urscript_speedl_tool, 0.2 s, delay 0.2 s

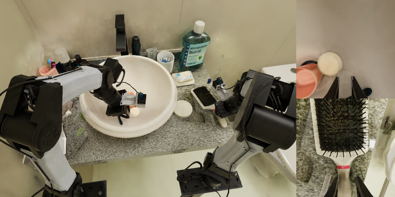R 303 693 417, -10 95 29, 93 -1 36, 30. L -85 650 380, 37 93 -4, -8 -1 -100, 21. Camera 720, 0 82 57, 100 0 0

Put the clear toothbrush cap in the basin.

speedl(in_tool([0.000, 0.000, 0.000, 0.02, 0.01, 0.01]), a=5) # right
rq_move(174) # right
speedl(in_tool([0.001, -0.004, -0.005, 0.02, 0.00, -0.04]), a=5) # left
rq_move(164) # left
